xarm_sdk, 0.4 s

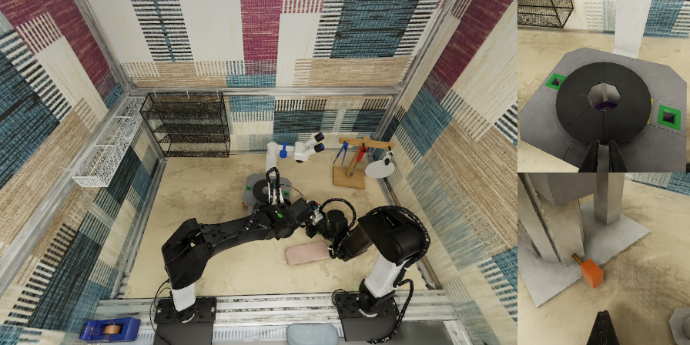R 327 -133 44, 71 56 -42, 62 -79 0, 0. L 319 6 186, 84 15 -52, 15 -99 -5, 10. Camera -112 56 884, 63 -1 -77, -3 -100 -1
right.set_servo_cartesian([327.3, -132.6, 44.3, -179.7, -65.1, 37.8])
right.set_gripper_position(0)
left.set_servo_cartesian([318.9, 6.5, 185.9, -174.8, -58.7, 4.3])
left.set_gripper_position(88)

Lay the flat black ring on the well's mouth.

right.set_servo_cartesian([327.3, -132.6, 44.4, -179.6, -65.0, 37.7])
left.set_servo_cartesian([323.6, 4.9, 193.8, -179.8, -61.1, 10.8])
left.set_gripper_position(0)
